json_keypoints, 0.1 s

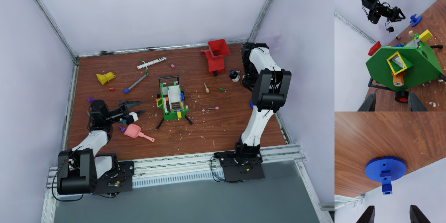R 323 -436 112, -20 -42 -89, 79 -61 11, 39. L 231 143 173, 33 -94 -9, -64 -16 -75, 37. Camera -199 45 936, 46 -2 -89, -9 -100 -2
{"right": {"points": [346.9, -385.9, 218.2, 299.5, -418.2, 108.7, 346.2, -454.1, 115.1]}, "left": {"points": [190.9, 255.2, 183.5, 212.8, 138.1, 151.7, 249.2, 147.1, 194.6]}}

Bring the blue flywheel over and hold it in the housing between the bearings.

{"right": {"points": [343.8, -394.0, 192.1, 285.5, -427.0, 88.1, 334.7, -461.0, 88.6]}, "left": {"points": [190.9, 255.2, 183.4, 212.6, 138.0, 151.5, 249.3, 147.1, 194.7]}}
